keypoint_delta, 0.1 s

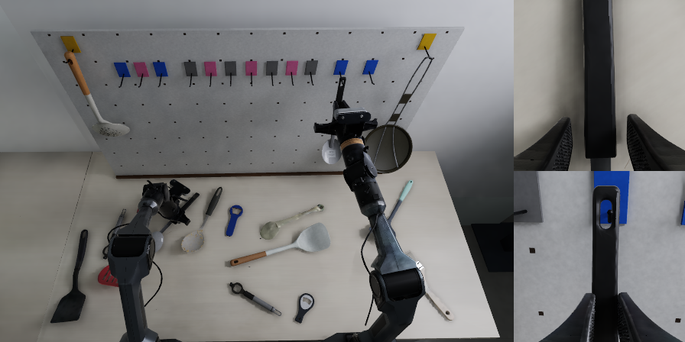R 237 716 677, -9 1 100, 100 0 9, 17. L -275 1161 553, 7 99 11, 83 0 -56, 38. Camera 1181, 1 84 54, 100 -1 0

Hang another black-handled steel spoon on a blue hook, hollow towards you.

R501504514518500502485500499 L500503500499500504506500499
